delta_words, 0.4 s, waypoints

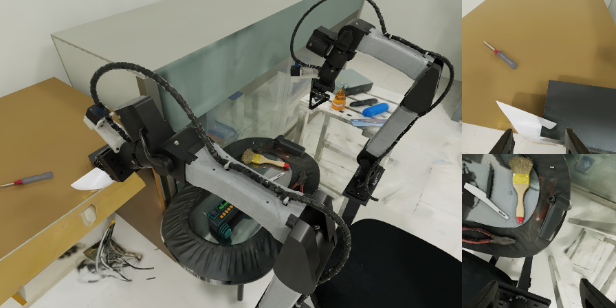R 275 524 845, -28 96 7, 25 0 97, 72. L -271 427 460, -80 45 40, 45 2 89, 45. Camera 795, 0 67 74, 100 0 0

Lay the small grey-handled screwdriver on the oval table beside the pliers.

R tipaway 0 L left 144 down 6 away 6 tipaway 1 ccw 30 tipleft 2 close 1
